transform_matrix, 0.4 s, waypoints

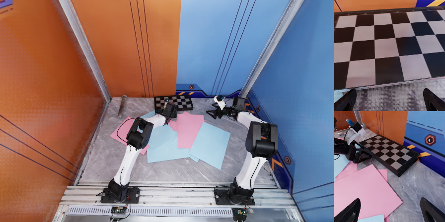R 510 -245 155, 57 73 -39, 79 -62 -1, 83. L 584 57 32, 80 -1 -60, 0 -100 2, 93. Camera -140 54 873, 65 1 -76, 1 -100 0
right matrix: 0.248 0.787 0.565 0.510 0.301 -0.617 0.727 -0.245 0.921 -0.010 -0.390 0.155; gripper: 0.083
left matrix: 0.596 -0.004 0.803 0.584 0.012 -1.000 -0.014 0.057 0.803 0.018 -0.596 0.032; gripper: 0.093

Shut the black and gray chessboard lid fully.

right matrix: 0.247 0.787 0.565 0.510 0.301 -0.617 0.727 -0.245 0.921 -0.009 -0.390 0.155; gripper: 0.084
left matrix: 0.600 -0.002 0.800 0.589 -0.005 -1.000 0.001 0.063 0.800 -0.005 -0.600 0.036
